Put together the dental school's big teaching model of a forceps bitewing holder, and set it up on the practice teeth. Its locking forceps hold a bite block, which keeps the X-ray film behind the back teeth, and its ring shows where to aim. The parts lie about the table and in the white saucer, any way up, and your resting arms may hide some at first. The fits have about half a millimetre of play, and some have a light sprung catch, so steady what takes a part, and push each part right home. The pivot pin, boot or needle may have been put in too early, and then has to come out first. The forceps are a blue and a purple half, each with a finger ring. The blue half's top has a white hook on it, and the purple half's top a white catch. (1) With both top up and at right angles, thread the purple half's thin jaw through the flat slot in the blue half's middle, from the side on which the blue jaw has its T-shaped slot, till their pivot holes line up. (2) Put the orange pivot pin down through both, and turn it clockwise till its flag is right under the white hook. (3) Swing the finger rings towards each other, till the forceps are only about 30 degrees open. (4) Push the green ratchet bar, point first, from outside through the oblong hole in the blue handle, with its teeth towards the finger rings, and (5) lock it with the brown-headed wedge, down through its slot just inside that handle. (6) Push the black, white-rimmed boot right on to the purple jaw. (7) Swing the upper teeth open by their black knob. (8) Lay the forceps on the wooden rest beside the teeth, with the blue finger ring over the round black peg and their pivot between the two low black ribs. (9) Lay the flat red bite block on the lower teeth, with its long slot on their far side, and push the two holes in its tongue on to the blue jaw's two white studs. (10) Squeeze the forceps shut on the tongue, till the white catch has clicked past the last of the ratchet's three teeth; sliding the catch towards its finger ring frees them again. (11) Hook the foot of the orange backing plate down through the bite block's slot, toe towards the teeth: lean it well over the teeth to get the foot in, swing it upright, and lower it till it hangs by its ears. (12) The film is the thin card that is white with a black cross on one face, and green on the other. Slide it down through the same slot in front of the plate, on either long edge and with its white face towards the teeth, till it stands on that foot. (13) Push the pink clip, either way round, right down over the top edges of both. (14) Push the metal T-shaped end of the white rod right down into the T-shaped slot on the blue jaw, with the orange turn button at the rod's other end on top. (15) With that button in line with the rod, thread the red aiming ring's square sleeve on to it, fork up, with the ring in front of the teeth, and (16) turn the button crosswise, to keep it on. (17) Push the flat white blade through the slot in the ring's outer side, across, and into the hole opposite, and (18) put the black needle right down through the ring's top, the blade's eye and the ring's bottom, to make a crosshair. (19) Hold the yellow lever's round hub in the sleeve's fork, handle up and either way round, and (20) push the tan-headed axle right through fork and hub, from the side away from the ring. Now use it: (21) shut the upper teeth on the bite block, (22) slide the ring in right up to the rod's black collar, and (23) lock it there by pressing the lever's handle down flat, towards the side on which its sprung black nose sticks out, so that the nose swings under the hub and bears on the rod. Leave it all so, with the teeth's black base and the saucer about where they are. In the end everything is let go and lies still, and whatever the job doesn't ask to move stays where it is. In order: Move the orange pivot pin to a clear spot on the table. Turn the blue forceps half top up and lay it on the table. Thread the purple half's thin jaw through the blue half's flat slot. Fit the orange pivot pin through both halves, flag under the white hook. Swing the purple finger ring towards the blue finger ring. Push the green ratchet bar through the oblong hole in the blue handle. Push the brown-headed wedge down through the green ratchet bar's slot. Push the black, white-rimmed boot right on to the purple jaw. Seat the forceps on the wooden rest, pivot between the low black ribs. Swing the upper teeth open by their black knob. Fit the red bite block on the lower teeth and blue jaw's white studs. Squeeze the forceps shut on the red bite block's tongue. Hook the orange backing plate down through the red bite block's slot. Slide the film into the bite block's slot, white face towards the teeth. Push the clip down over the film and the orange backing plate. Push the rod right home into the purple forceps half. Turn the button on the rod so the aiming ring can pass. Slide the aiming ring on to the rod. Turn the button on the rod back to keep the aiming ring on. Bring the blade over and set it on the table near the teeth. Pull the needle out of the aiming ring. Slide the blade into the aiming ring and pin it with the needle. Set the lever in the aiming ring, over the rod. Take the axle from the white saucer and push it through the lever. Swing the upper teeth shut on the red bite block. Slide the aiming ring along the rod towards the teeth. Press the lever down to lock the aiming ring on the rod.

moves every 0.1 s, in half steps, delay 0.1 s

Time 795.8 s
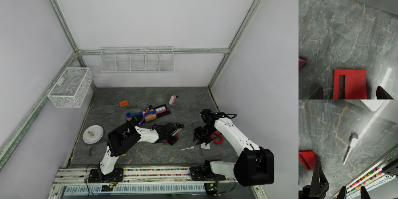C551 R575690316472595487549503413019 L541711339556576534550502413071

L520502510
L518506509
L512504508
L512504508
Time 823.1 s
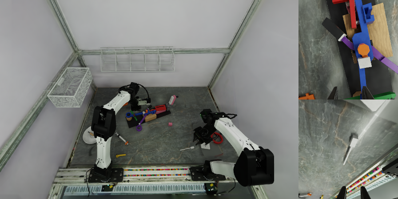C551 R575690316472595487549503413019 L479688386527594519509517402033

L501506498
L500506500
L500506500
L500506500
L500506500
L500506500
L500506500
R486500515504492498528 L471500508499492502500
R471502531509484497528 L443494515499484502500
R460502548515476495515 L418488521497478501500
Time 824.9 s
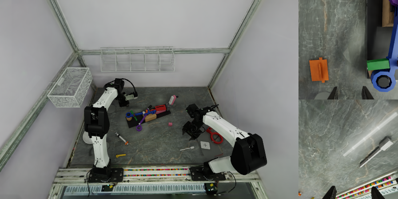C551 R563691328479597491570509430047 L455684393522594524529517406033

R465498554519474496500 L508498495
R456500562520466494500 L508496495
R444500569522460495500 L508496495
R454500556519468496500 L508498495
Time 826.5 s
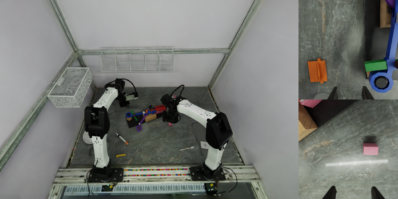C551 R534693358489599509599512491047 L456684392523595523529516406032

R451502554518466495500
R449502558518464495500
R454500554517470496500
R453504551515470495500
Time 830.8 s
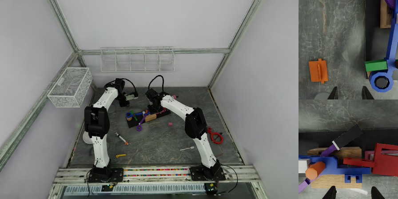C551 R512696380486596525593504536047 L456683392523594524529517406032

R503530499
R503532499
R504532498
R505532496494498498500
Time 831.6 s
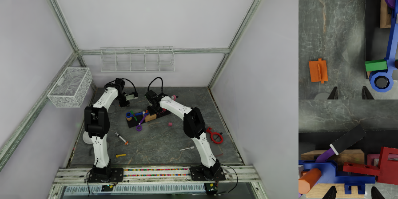C551 R512701381487596525593503537047 L456683392523594524529517406032

R505512496
R505512496
R505512496
R505508496
R502504497
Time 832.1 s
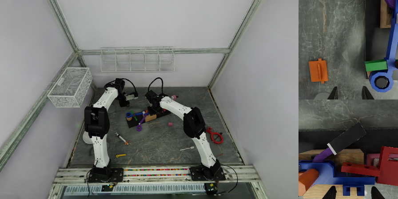C551 R512702381487596524593503536047 L456683392523594524529517406032

hold
hold
hold
hold
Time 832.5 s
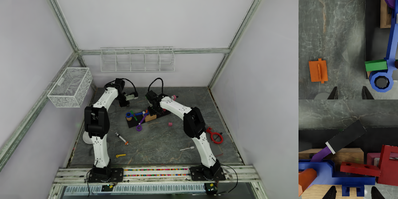C551 R512702380487596523593504537047 L456683392523594524529517406032

R500500500500500500467
R500498500502500501467
R500500500500500500482
R502500501500500500488
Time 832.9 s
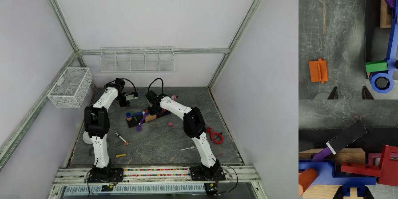C551 R512702380486596523593505537026 L456683392523594524529517406032

R500500500500500500488
R500500500500500500488
R503492495498500499490
R507486493496500495490
R505476492
R504468493
R500462500500500500490
R498458503
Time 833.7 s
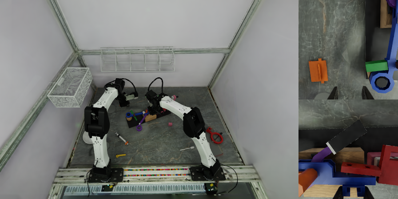C551 R512701380487597522593504537026 L456683392523594524529517406032

R498462503
R498466503
R499474502
R499478502
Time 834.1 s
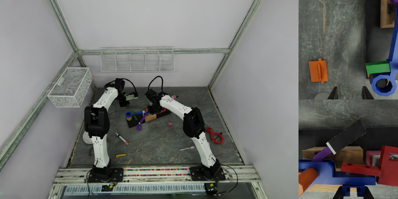C551 R512699380488597521593504536026 L456683392523594524529517406032

R498480503
R498480503
R498482503
R497488505
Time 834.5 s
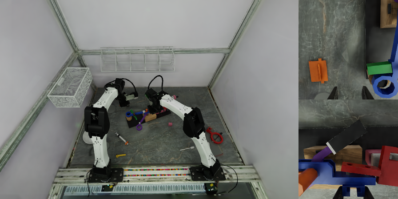C551 R513697380488597521593503537026 L456683392523594524529517406032

R497494505
R497496505
R497496505
R497496505
R497496505
R497496505
R495496504
R495496504
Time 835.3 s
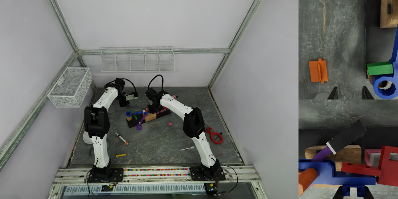C551 R513697380488597521593503537026 L456683392523594524529517406032

R496498502
hold
hold
hold
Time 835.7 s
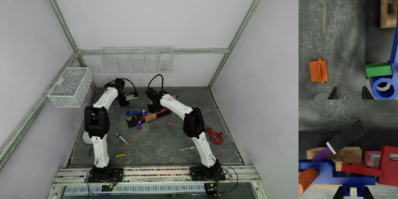C551 R512696381487597522593504537026 L456683392523594524529517406032

hold
R498504499
R497506501502500501490
R497510501
R500514500
R502516497
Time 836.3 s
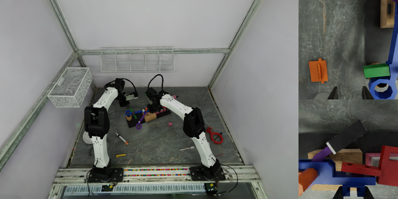C551 R512697381486596523593504537026 L456683392523594524529517406032

R503516495
R502514497
R503516495
R504516493
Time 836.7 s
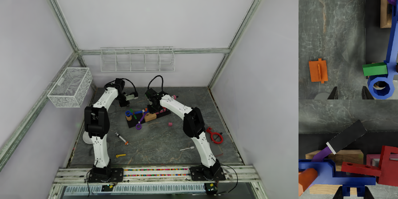C551 R511698382486596524593505537026 L456683392523594524529517406032

R506518490
R509516489
R513512487496500495490
R516510486497500493490
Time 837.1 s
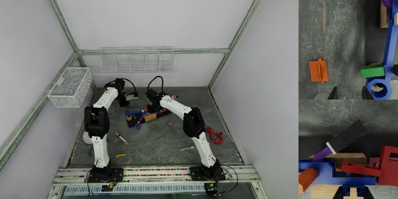C551 R510700382483596524593507537026 L456683392523594524529517406032

R516510486497500493490
R516510486495500492490
R519508486495502492490
R517508485495502492490
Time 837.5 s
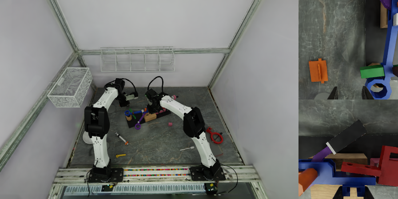C551 R510700382483595524593507537026 L456683392523594524529517406032

R518508487495502492490
R515506491497500493490
R515504491498500492490
R513504491498500492490
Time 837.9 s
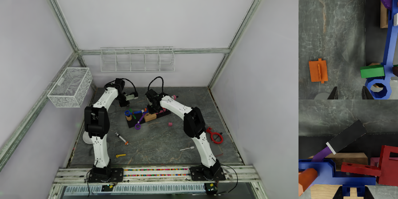C551 R510700382483595524593508536026 L456683392523594524529517406032

R512504493497500493490
R515504495497500493490
R512504496497500493490
R510504495497498493490
R509504494497498493490
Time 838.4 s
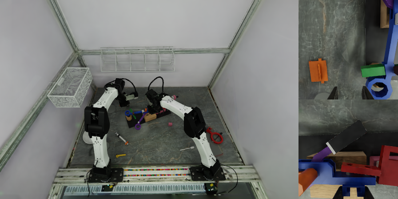C551 R511700381483596524593507536026 L456683392523594524529517406032

R508506495499498494490
R507506497
R507506497
R507506497
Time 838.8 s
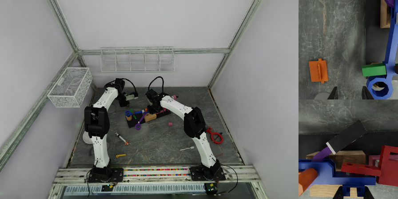C551 R511700381484596524593507536026 L456683392523594524529517406032

R507506497
R507506497
R507506497
R505508496
R505508496
R504508498
R504508498
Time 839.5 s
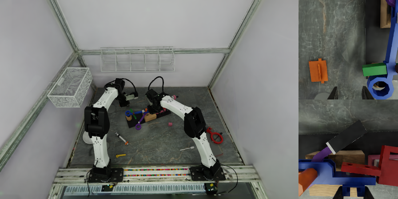C551 R511699381484596524593506536026 L456683392523594524529517406032

R504508498
R506500494496500495490
R509492489494500494490
R506482494496500495490
R499476502498500499490
R490476505
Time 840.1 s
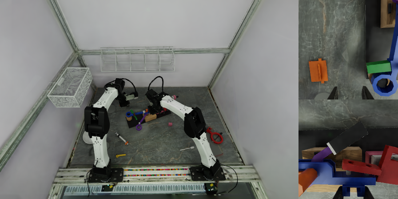C551 R513698380489597523593502537026 L456683392523594524529517406032

R488482507499502509490
R487488509500502512490
R487488509500502512490
R487488509500502512490
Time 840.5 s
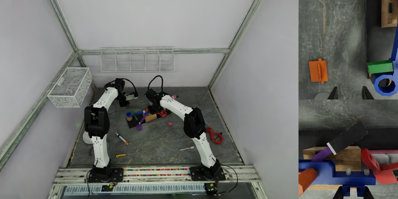C551 R513697380490597523593501537026 L456683392523594524529517406032

R487488509500502512490
R487488509500502512490
R487488509500502512490
R486488507501502510490
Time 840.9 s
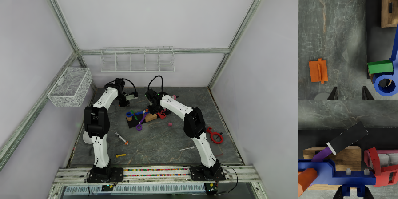C551 R513697380489597523593501537026 L456683392523594524529517406032

R485488509501502510490
R485490509502502508490
R485494509503502509490
R477496509505502510490
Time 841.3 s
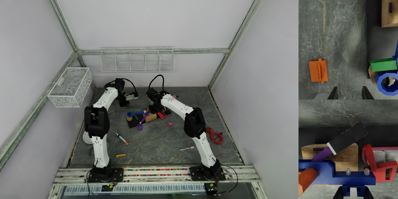C551 R515696379490597520593502537026 L456683392523594524529517406032

R473498509506502509490
R475498510506500509490
R479498510506502509490
R485494509506502506490
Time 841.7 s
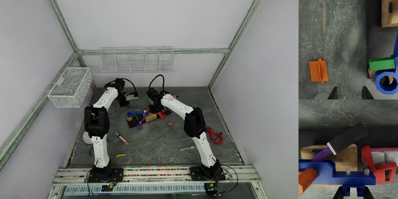C551 R514697381489597521593503537026 L456683392523594524529517406032

R490496505504502505490
R492498502
R494498498
R497498498
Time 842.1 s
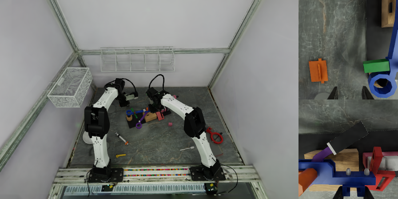C551 R513696382487596523593504535026 L456683392523594524529517406032

hold
R502500497
R502500497
R502500497
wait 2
R502500494498496499490
R502500489500494500490
R502500489
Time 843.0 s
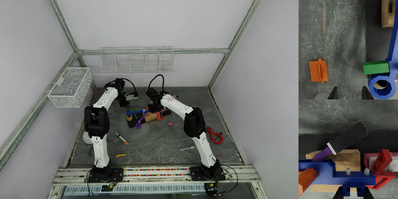C551 R513697381487597523593504536026 L456683392523594524529517406032

R499492494
R499484497
R501482498
R501482498
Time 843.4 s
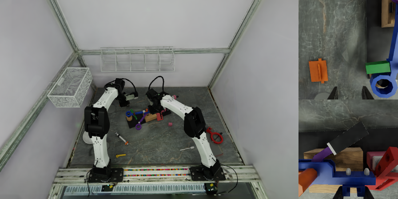C551 R513699380486597521593506536026 L456683392523594524529517406032

R501482498
R501482498
R501482498
R502480504
R502484504
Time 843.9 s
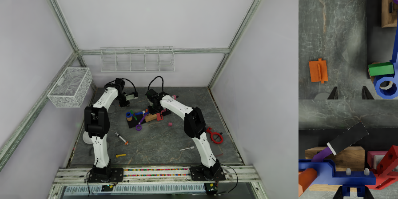C551 R513698380486597522592505539026 L456683392523594524529517406032

R502492504
R501498503
hold
hold
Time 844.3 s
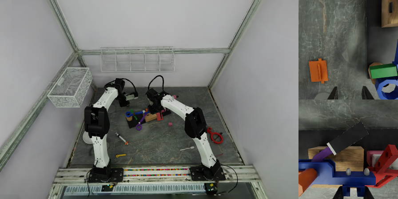C551 R513697380486596522592504539026 L456683392523594524529517406032

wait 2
R502498504498502499490
R504498505
R501498506
R500502504
R498506503
R498506503
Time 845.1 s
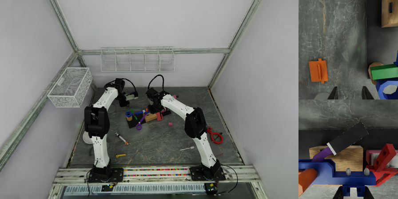C551 R513696379486597522592504539026 L456683392523594524529517406032

R498506503
R498508503
R499510502
R499512502
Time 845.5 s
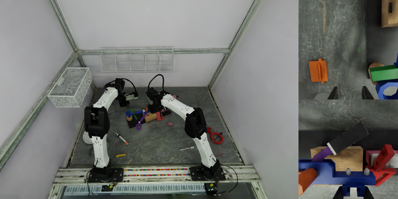C551 R513695380486596523592505539026 L456683392523594524529517406032

R501512503
R502514501
R503514499
R503510499
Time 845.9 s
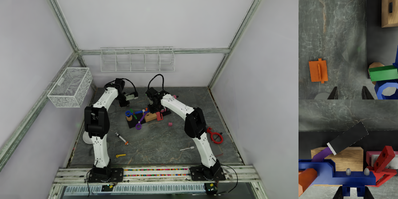C551 R512695380486596522592504539026 L456683392523594524529517406032

R503506499
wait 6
R501506498501502498490
R503510499
R502510501
